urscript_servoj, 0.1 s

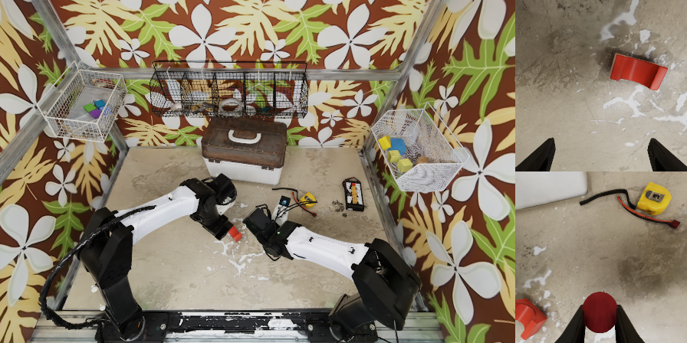R joints 48 86 50 -28 34 61, 284 -118 105, 64 -9 -76, -29 -95 -14, 28. L joints -39 105 80 -60 -3 -2, 283 90 94, 8 0 -100, -60 -80 -5, 82. Camera -108 -60 898, 62 0 -78, 0 -100 0
servoj([0.8446, 1.4937, 0.8668, -0.4834, 0.5980, 1.0598]) # right
rq_move(180) # right
servoj([-0.6892, 1.8383, 1.3937, -1.0455, -0.0508, -0.0323]) # left
rq_move(38) # left

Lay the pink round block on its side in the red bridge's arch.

servoj([0.8091, 1.5297, 1.0082, -0.7176, 0.4391, 1.1517]) # right
rq_move(255) # right
servoj([-0.6285, 1.6807, 1.2633, -0.9872, -0.0821, -0.0849]) # left
rq_move(36) # left
